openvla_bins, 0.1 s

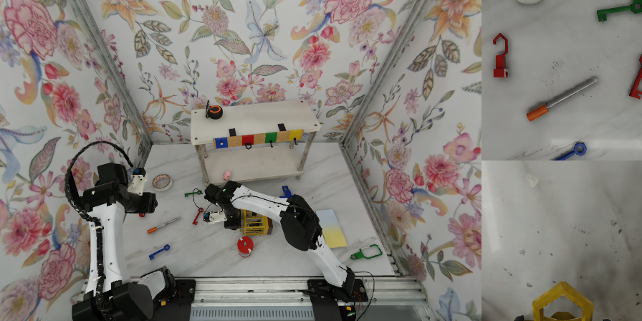R -29 263 867, 6 63 78, -4 -78 63, 44. L -336 155 727, 1 27 96, 100 -1 -1, 66. Camera 878, -1 -64 -77

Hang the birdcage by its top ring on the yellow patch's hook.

128 128 128 128 128 128 0 128 128 128 128 128 128 181
